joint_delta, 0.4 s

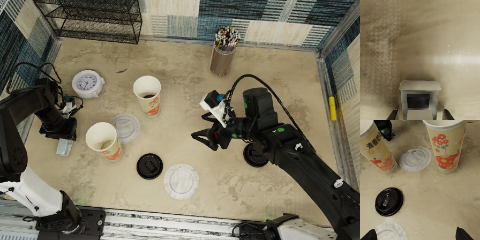R joints 24 76 49 -18 -42 -18, 271 -65 184, 21 82 -53, 89 -38 -24, 74. L joints 16 103 59 -51 -2 17, 265 391 19, -9 0 -100, -1 -100 0, 41. Camera -19 -21 834, 43 3 -90, 8 -100 1

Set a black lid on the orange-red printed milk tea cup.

R500500500500500500501 L500501503498499500546
